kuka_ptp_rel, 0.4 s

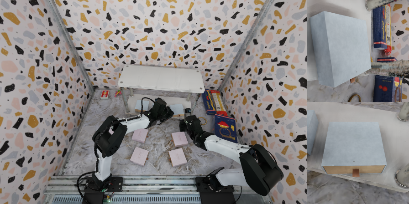R joints 30 78 33 12 20 11, 352 -166 126, 85 10 -52, 13 -99 2, 43. L joints -42 113 75 7 10 -63, 393 -91 144, 50 -70 -51, -1 -59 80, 5. Camera -117 52 870, 64 -2 -77, -1 -100 2

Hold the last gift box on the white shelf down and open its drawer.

R: PTP_REL {A1 -0.12, A2 0.04, A3 -0.16, A4 0.33, A5 -0.06, A6 -0.14}
R: GRIP(44.2)
L: PTP_REL {A1 -0.59, A2 2.00, A3 2.53, A4 -0.43, A5 -0.51, A6 -0.31}
